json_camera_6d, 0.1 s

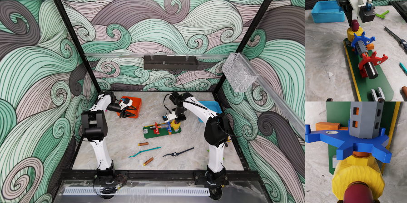R 175 139 902, -2 65 76, -27 -74 62, 31. L -124 72 845, 93 27 25, -6 78 -63, 46. Camera 887, 1 -65 -76
{"right": {"position": [0.175, 0.139, 0.902], "rotation": [-0.961, 0.196, -0.194, -0.275, -0.736, 0.619], "gripper": 0.031}, "left": {"position": [-0.124, 0.072, 0.845], "rotation": [0.360, -0.569, -0.739, -0.057, 0.778, -0.626], "gripper": 0.046}}

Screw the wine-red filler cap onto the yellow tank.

{"right": {"position": [0.175, 0.142, 0.905], "rotation": [-0.965, -0.215, 0.147, 0.259, -0.728, 0.634], "gripper": 0.027}, "left": {"position": [-0.124, 0.072, 0.845], "rotation": [0.358, -0.571, -0.738, -0.056, 0.776, -0.628], "gripper": 0.045}}
